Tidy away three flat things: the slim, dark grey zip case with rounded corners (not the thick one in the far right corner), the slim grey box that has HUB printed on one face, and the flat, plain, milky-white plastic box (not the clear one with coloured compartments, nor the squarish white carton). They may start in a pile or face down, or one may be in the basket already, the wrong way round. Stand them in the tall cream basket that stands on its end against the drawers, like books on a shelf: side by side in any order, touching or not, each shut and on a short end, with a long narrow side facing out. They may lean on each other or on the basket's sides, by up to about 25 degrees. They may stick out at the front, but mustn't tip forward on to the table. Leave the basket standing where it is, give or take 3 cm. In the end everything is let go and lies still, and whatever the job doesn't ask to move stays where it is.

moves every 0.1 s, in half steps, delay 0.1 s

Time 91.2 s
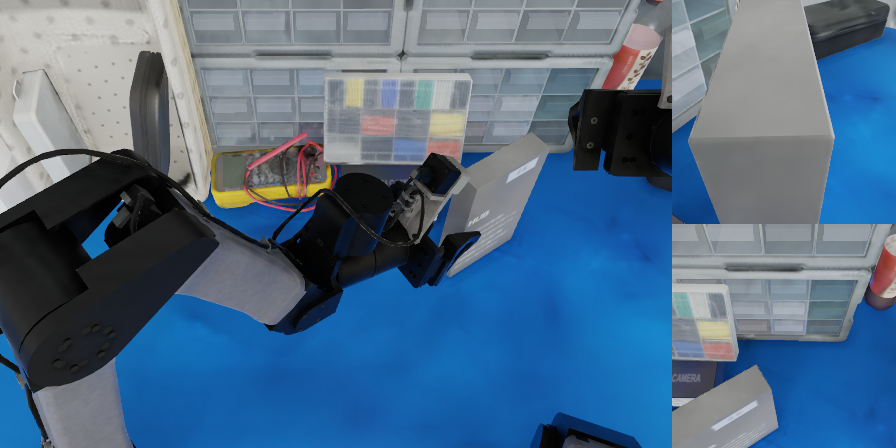C554 R568598354499553585600502500092 L539644358581526552554500416062

L513522521495494508500
L513526519493494508500
L507530518493494508500
L505530514493494508500
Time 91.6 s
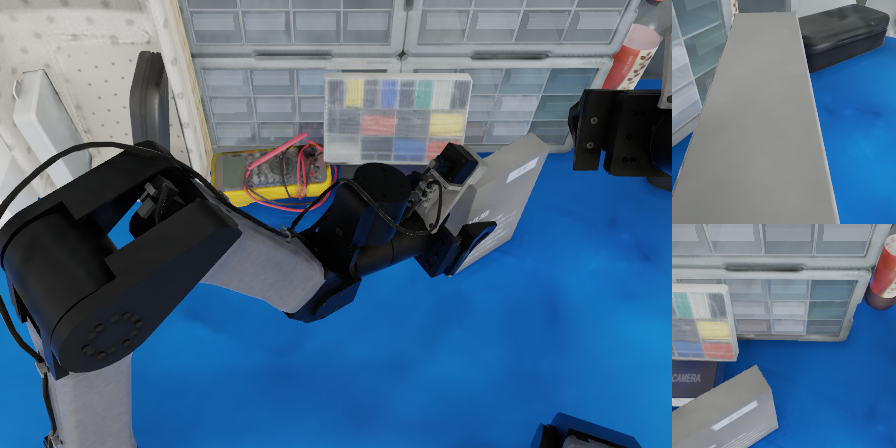C554 R568598354499553585600502500092 L544643361582525552553500415062

L505528514493494508500
L505526514493494508500
L501526512493494508500
L501526512493494508500
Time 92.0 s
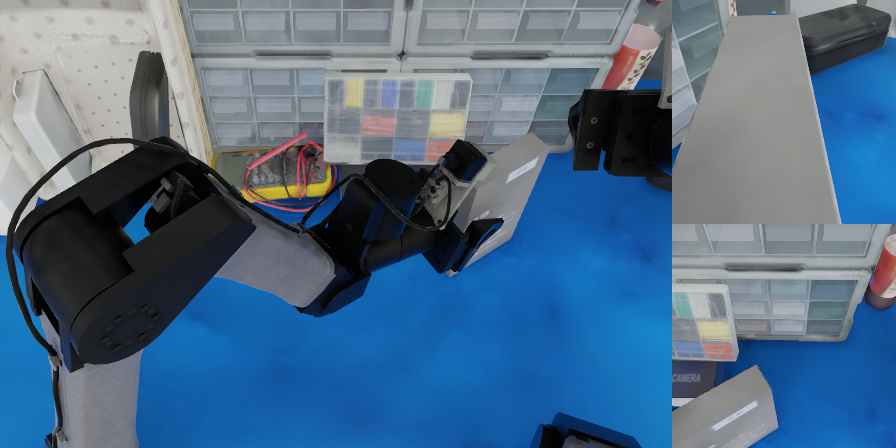C554 R568598354499553585600502500092 L546644362582525551553500415062

L501530512493494510500
L499528510493494510483
L494528506493494508483
L490528505493494508491
